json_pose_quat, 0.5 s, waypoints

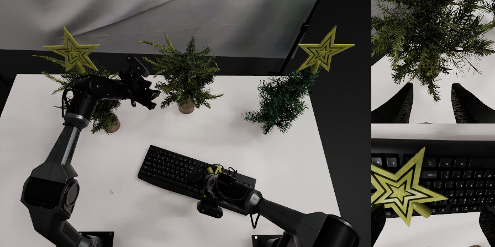R 210 -83 114, 28 9 -96, 25 95 16, 99. L 468 106 303, 49 -56 -67, -75 -66 0, 40. Camera 1 -4 978, 45 0 -89, 1 -100 1
{"right": {"position": [0.210, -0.083, 0.114], "rotation": [0.133, 0.138, 0.979, 0.064], "gripper": 0.099}, "left": {"position": [0.468, 0.106, 0.303], "rotation": [0.167, 0.832, -0.378, 0.371], "gripper": 0.040}}

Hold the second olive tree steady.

{"right": {"position": [0.201, -0.121, 0.111], "rotation": [0.131, 0.077, 0.988, -0.010], "gripper": 0.100}}
